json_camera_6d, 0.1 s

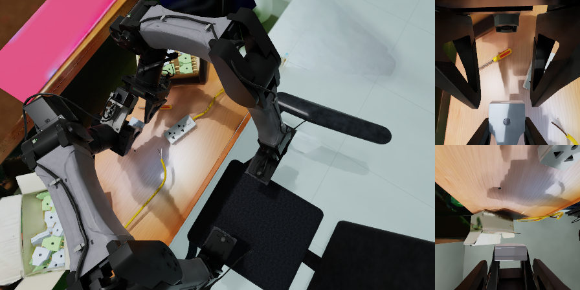R -210 -82 580, -37 82 44, 88 46 -12, 52. L -228 -47 581, 27 -29 92, 87 48 -11, 36. Camera 698, 0 -20 -98
{"right": {"position": [-0.210, -0.082, 0.580], "rotation": [0.298, -0.345, 0.890, 0.879, 0.462, -0.115], "gripper": 0.052}, "left": {"position": [-0.228, -0.047, 0.581], "rotation": [0.410, -0.830, -0.377, 0.872, 0.478, -0.106], "gripper": 0.036}}

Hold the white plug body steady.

{"right": {"position": [-0.212, -0.078, 0.579], "rotation": [0.294, -0.347, 0.891, 0.876, 0.470, -0.107], "gripper": 0.048}, "left": {"position": [-0.228, -0.046, 0.581], "rotation": [0.410, -0.831, -0.376, 0.872, 0.478, -0.105], "gripper": 0.035}}
